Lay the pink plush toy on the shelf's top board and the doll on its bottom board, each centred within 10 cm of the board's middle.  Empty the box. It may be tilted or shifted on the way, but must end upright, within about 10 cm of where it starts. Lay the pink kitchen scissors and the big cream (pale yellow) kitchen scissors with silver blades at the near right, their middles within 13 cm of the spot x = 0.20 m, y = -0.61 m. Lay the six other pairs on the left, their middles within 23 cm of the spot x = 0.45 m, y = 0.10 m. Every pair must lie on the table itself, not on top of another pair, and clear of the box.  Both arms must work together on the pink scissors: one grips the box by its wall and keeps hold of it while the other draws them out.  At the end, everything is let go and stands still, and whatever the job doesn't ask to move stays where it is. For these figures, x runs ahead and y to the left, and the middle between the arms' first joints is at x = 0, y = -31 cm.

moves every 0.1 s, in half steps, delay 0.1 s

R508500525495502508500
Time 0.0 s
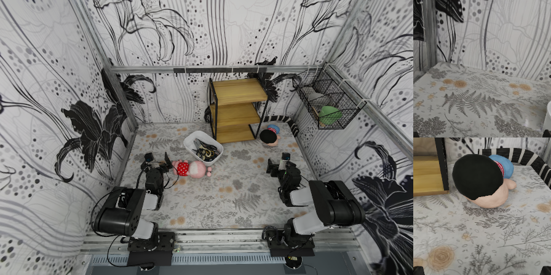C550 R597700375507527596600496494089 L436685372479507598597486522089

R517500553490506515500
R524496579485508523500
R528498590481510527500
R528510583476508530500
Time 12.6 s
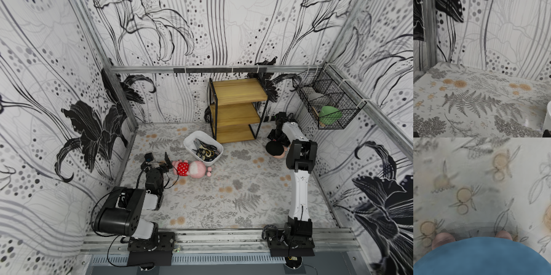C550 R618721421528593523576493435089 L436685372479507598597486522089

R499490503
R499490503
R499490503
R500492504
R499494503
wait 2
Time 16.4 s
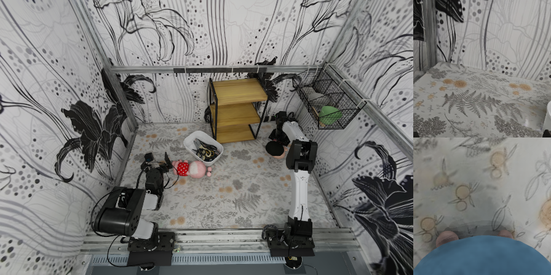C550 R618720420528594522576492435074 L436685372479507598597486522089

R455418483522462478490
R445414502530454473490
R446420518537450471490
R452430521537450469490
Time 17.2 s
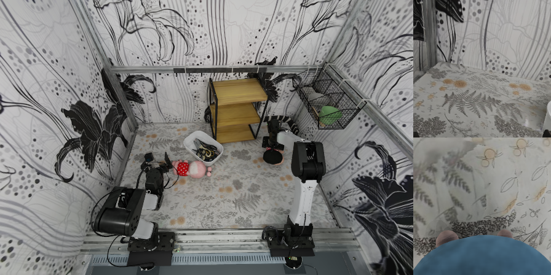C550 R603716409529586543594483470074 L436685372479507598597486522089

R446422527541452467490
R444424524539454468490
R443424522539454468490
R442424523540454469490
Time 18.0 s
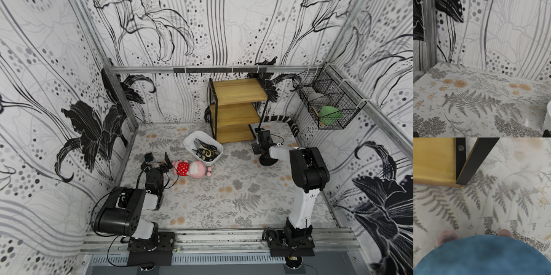C550 R585712409520568570592462511074 L436685372479507598597486522089

R430426527536454474490
R435426527533458478490
R441428526531462482490
R459434522528474488490
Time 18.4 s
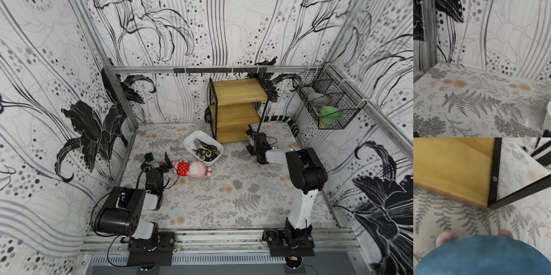C550 R577710411512560579582450526074 L436685372479507598597486522089

R465442519524478490490
R467446515523480491490
R466450513521480492490
R465454511519482493490
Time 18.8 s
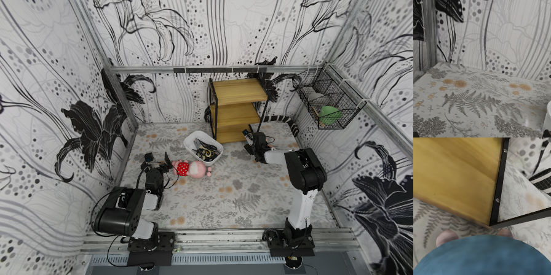C550 R573707413507556583576444531074 L436685372479507598597486522089

R467458510518482494490
R467460510518484494490
R468464509518484494490
R475466508516488495490
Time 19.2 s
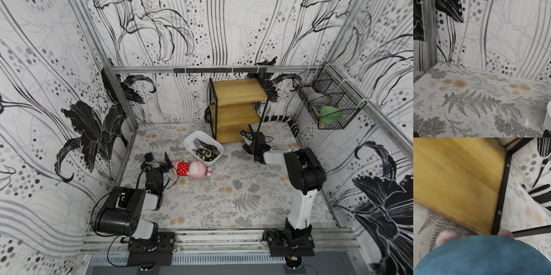C550 R570705414503553585572440535074 L436685372479507598597486522089

R481470507514490496490
R484474505511494498490
R486476504512494500490
R486476504510494501490
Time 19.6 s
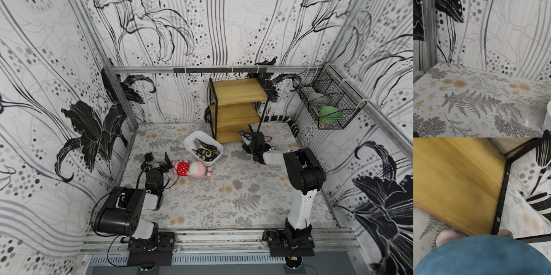C550 R569704415502551586570438535074 L436685372479507598597486522089

R488476503510494501490
R489478504510496501490
R492480502507498500490
R495482503505500501490
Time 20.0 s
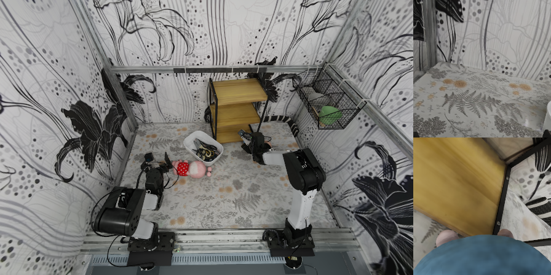C550 R567704415500549587569437535074 L436685372479507598597486522089

R499486503
R503488501
R503488501
R503490501
R503490501
R503492501
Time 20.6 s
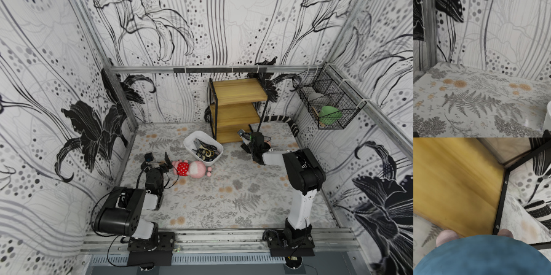C550 R567703415500548588569437535074 L436685372479507598597486522089

R503494501
hold
hold
hold
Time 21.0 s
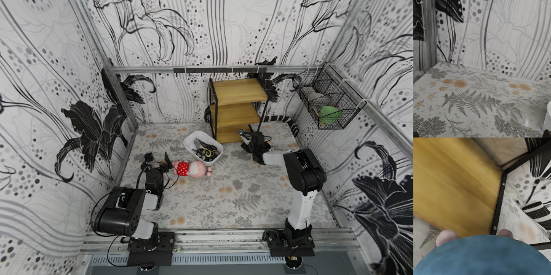C550 R566702415500548588569437534074 L436685372479507598597486522089

R492502502502494496490
R480502505504488491490
R458504508510476482490
R439508511513466476490
R425518514516460472490
R422534514514458469490
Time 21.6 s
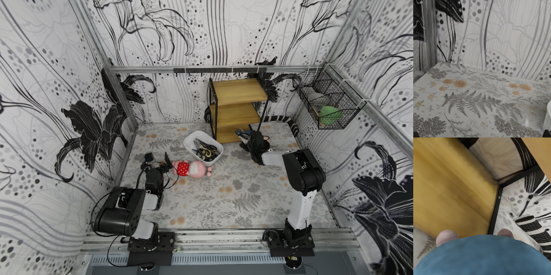C550 R562698417495542591562430536074 L436685372479507598597486522089

R425548514515458466490
R424544517517456466490
R424536522520456467490
R425528526521454469490
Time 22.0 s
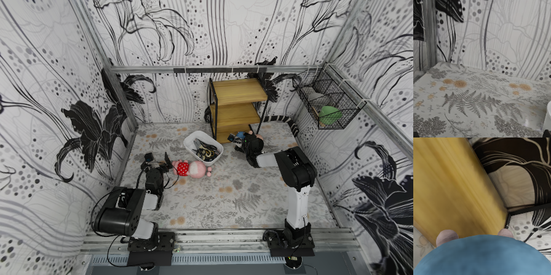C550 R552703418484538591543420541074 L436685372479507598597486522089

R427520534522452471490
R431520536520450472490
R437522539519448473490
R445526540515448475490
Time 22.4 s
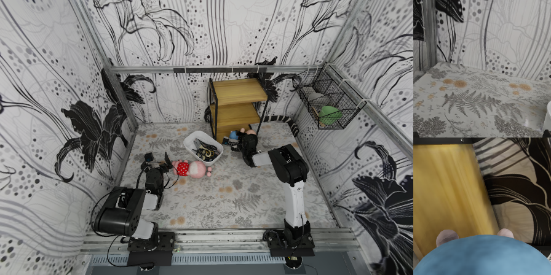C550 R543705423469533589524412540074 L436685372479507598597486522089

R457528544513446476490
R468530544512448477490
R478536529505460481490
R482544520501462483490
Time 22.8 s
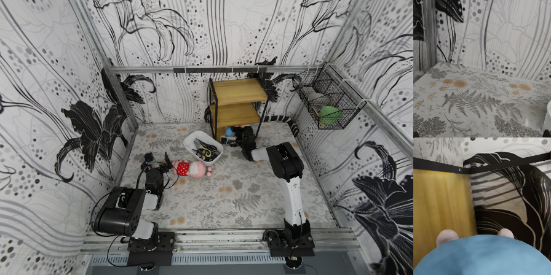C550 R537702431453527584507406534074 L436685372479507598597486522089

R481550516498464485490
R486550520497466488490
R492548518497472488490
R497546514497478490490
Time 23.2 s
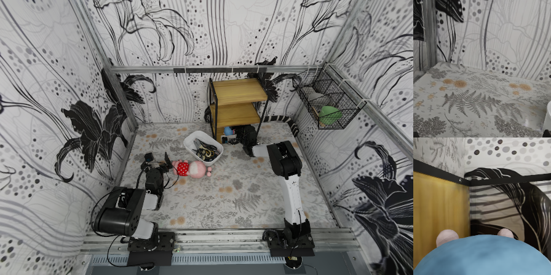C550 R535703435443528578497405532074 L436685372479507598597486522089

R494546510496482493490
R494550510497484495490
R498550513495486496490
R500552512495488496490
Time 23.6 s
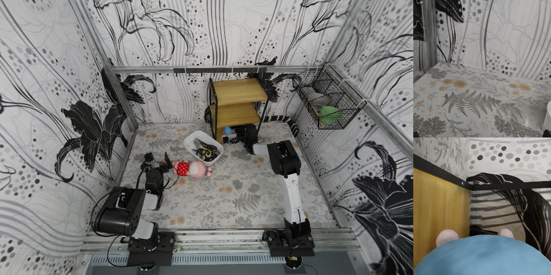C550 R535704437439528574493405530074 L436685372479507598597486522089

R501550506493492497490
R501550502493492497490
R499548498493494497490
R499548498493494497490
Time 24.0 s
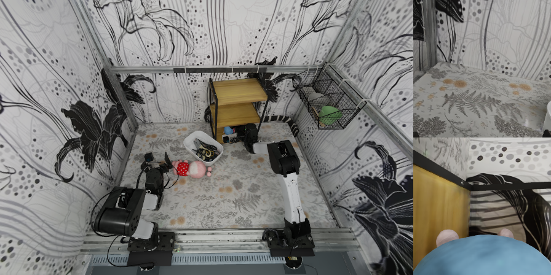C550 R535704438438528573492405530074 L436685372479507598597486522089

R500546500493494497490
R499546498493494497490
R501544497493496497490
R503528498495498499490
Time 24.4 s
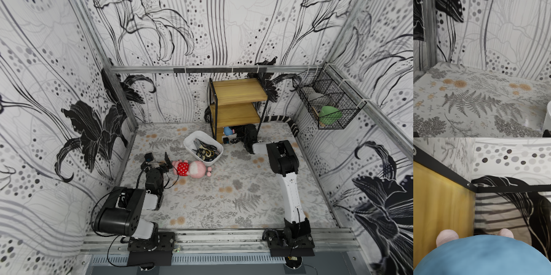C550 R535706439437528572491405530074 L436685372479507598597486522089

R502508499
R501494502
R499490503
R498490501
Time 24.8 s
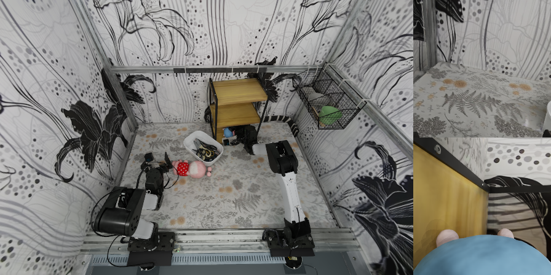C550 R535711438436531570490406533074 L436685372479507598597486522089

R498494501
R500494500
R500494500
R500494500
R500496500
R500496500
R500496500
R500496500
R500496500
R500496500
R500496500
R500496500
hold
R500496500500500500515 L500504507493500497500
R500498500500500500515 L500508516487500494500
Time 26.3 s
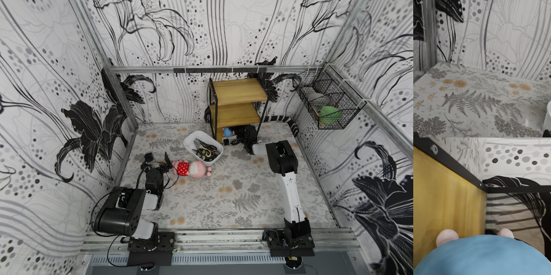C550 R535711438436531570490406532075 L436685372479507597597486522089

R500498500500500500513 L500512531474502488491
L499512542466502483491
R519500477 L497520546457502479487
R537496457 L499538542448504475492
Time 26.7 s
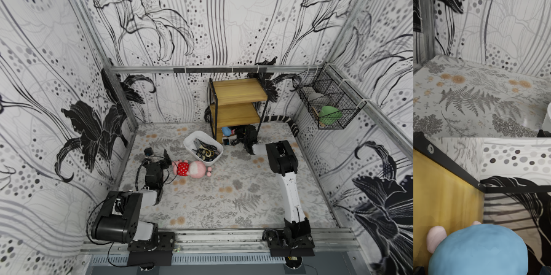C550 R535710438436530571491406531088 L436684377479516597596483523079

R553490436 L502550531444504475488
R561484431 L503550524445504477492
R548480444 L504548514451504480495
R515470440496502498500 L503550510455504483492
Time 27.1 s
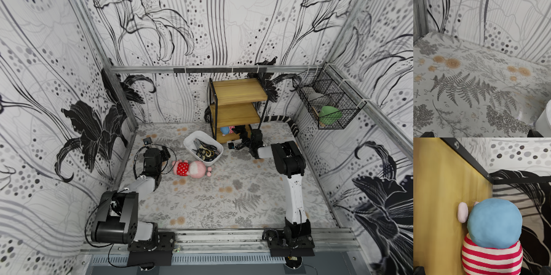C550 R543710429438532571491407535088 L436684384483537591594477526066

R488464433491508493500 L502546508458502483492
R477460418484512489500 L502536511459502482495
R476474440485510490500 L501524509469502486500
R473488442479516489500 L501520506471502487492
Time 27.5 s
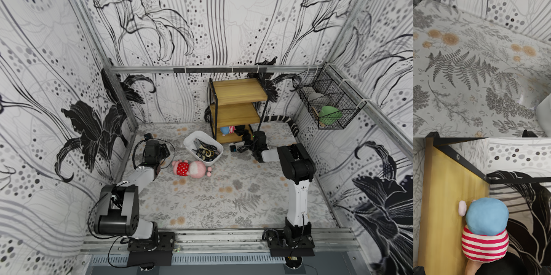C550 R543702419440535572489407536088 L436688387488554583592475529059

R473510439471522487500 L501522506469502486492
R471522424462526483500 L500520512466502485495
R475516438469520486500 L499516510472500489500
R474508441473522486500 L500518504471500487492
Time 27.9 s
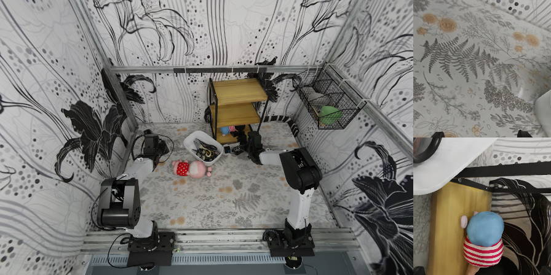C550 R536697410446543573487411544088 L436689390492564576591474531052

R476514440472524484500 L502522503469500486492
R471512431468526482500 L501518509467500484495
R474510441475520485500 L499514505471500487500
R469498448478522487500 L501516502471500487492
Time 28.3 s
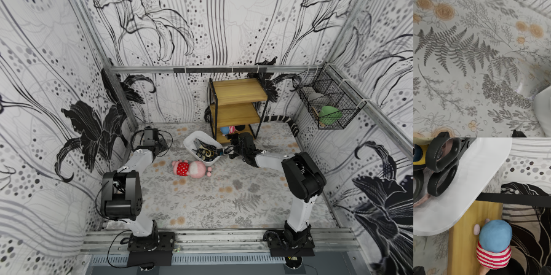C550 R529696401454553571485417553088 L437690393496573568590473534044

R466490455479524489500 L501518502467502484492
R457482451479526489500 L501518506465502484495
R465484456483520491500 L501518502470500485500
R465488453483522491500 L501520495469500486492
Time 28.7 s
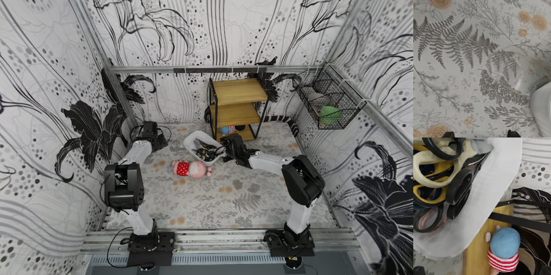C550 R520693393461561570486422561088 L437691396501581559588471537037

R467496452482524490500 L503520493466500485492
R457496447484526489500 L501518502465500484495
R464504454485522490500 L501518497470500485500
R466526450483524487500 L501518486476500491500
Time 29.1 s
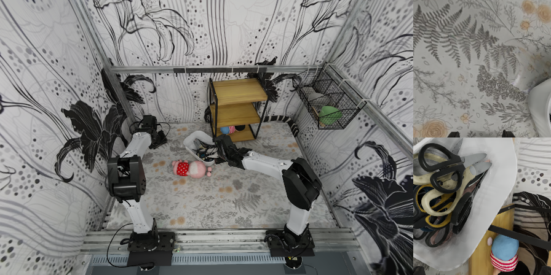C550 R510687386466563570490424564088 L437691399507587550587471540030

R469546451480526482500 L503518477483500494500
R461552446481528479500 L501512483488500495500
R469548451484522481500 L501508490491500496500
R470544450487522482500 L500506493493500497500
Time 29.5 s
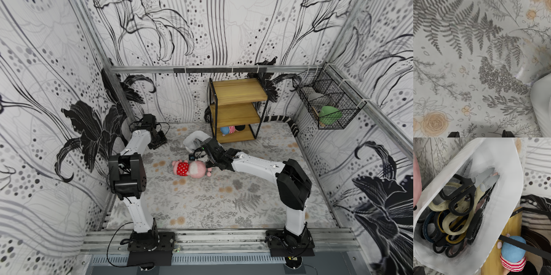C550 R500687379473568568494428569088 L437693397509589544586471541030

R470544453487526482500 L498506497
R458542453489528481500 L496504498
R468544458490522483500
R471548452489522481500
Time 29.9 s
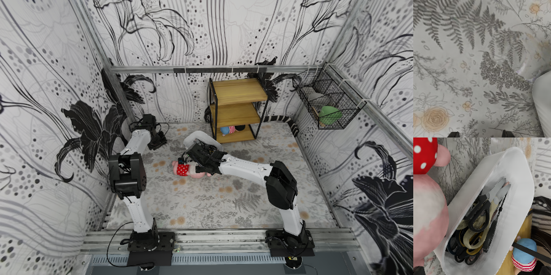C550 R490688372480571567498431572088 L437694397510590542586471542030

R474548453489522481500
R466544455490524483500
R476546456492520482500
R490552455490518480500
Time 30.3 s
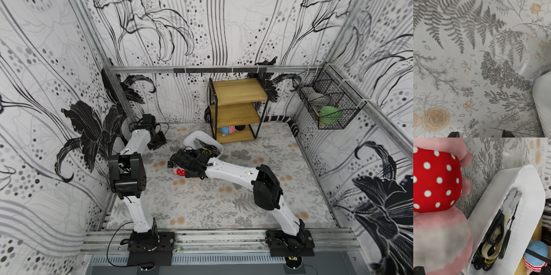C550 R480690365485574566504434575088 L437693397510590541586471543030

R501554462492518479500
R505554469493516481500
R508552474496516481500
R509548476496512481500
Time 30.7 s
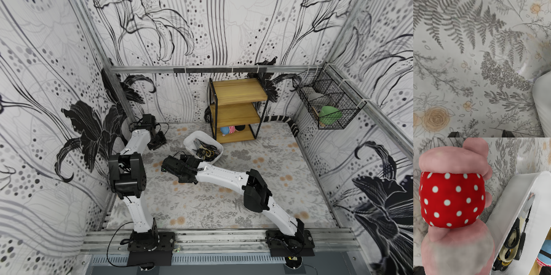C550 R476694360490576564507437577088 L437693397510590541586471543030

R508542479497510483500
R509540480497508483500
R510540482499508482500
R509540483499508482500
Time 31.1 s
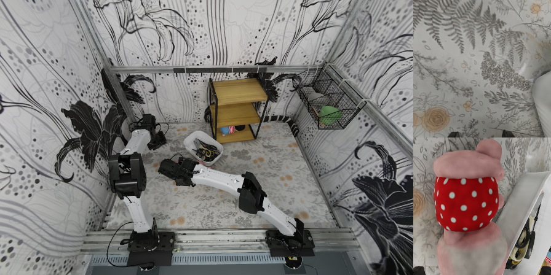C550 R474696357492578563510438578088 L437693397510590541586471543030

R509542483499506482500
R512540486499506482500
R519536489499504482500
R519532493501504483500
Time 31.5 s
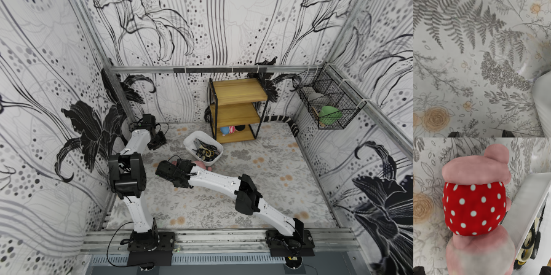C550 R472697356494578562511439578088 L437693397510590541586471543030

R520530495501502483500
R519530496501502483500
R519530496501502483500
R516530495500502484500
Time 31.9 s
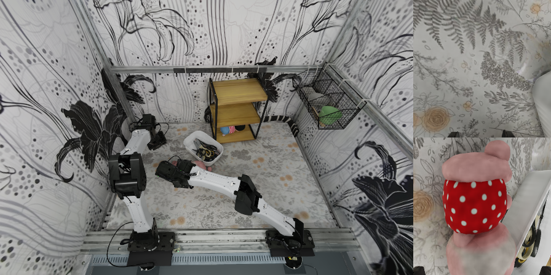C550 R473698356496578562511438578088 L437693397510590541586471542030

R510522497500500488500
R504508500
R501494502
R499492503
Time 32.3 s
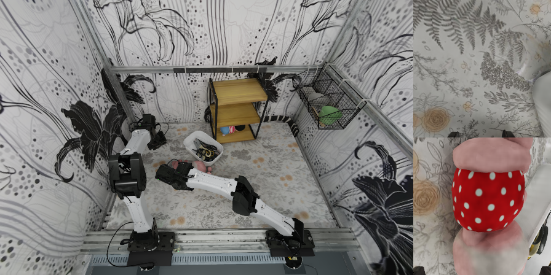C550 R475702355502578562507438578088 L437693397510590542586471542030

R498492501
R498492501
R498492501
R498492501
R498494501
R498494501
R498494501
R498494501
R498494501
R498494501
R499494498
R499494498
R499494498
R500494500
R500494500
R502516522
R500532539
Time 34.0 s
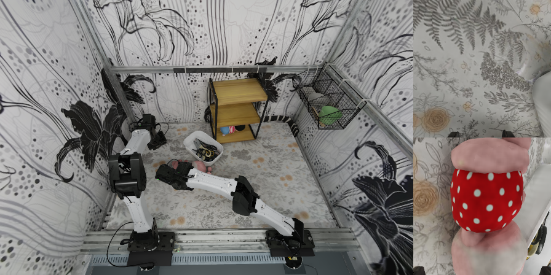C550 R474702355501578562507438578088 L437693397510590542586471542030

R500536539499500503500
R503546545
R503554540
R499554533
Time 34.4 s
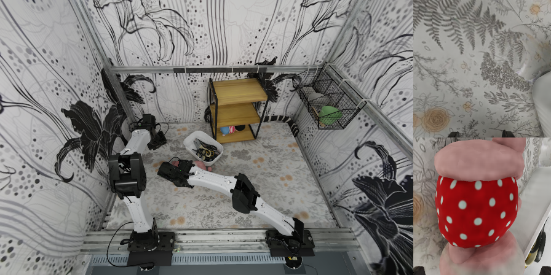C550 R475704361500577564508437577088 L437693397510590542586471542030

R497556527
R499560522493498497500
R501564518492500495500
R504570514493500492500
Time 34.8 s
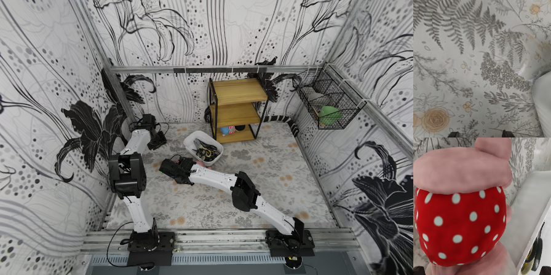C550 R474705365498576565510436576088 L437693397510590542586471542030

R504574514493500492500
R504574514493500492500
R504570514491500493500
R505568513491500493500
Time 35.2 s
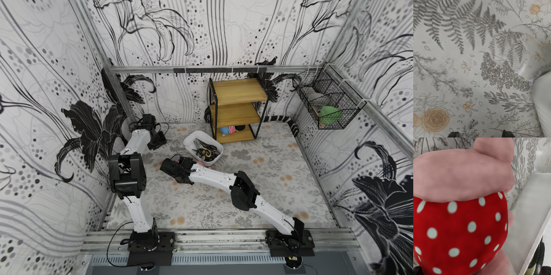C550 R474707366498576565510436576088 L437693397510590542586471542030

R505566509493500492500
R504560507493500492500
R505558504493500492500
R505558504493500492500
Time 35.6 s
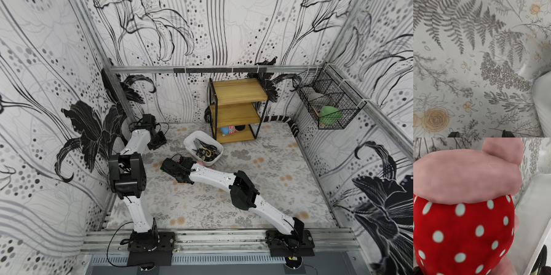C550 R474709367498577564509436576088 L437693397510590542586471542030

R505554504494500494500
R505552504494500494500
R507548503494500494500
R505536501494500494500
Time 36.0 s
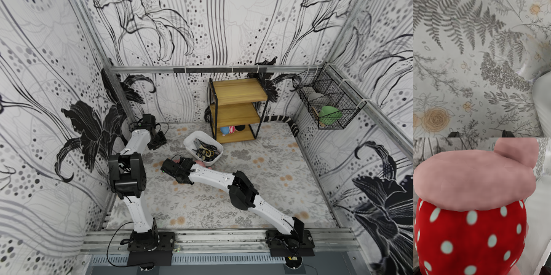C550 R474712368499577564509437577088 L437693397510590542586471542030

R504518500
hold
R498490497
R499488498
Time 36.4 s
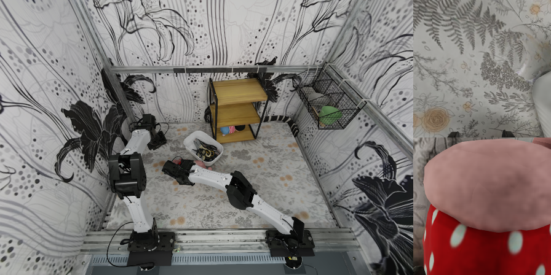C550 R475717368501579562507438578088 L437693397510590542586471542030

R499488498
R499488498
R497488499
R497488499
R497490499
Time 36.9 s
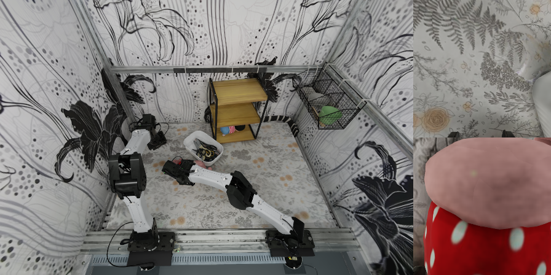C550 R475717368501579562507439579088 L437693397510590542586471542030

R499494498
R499494498
R499494498
R499496498
R499496498
R500496500
R500496500
R500496500
R500496500501500502460
R500496500501500502460
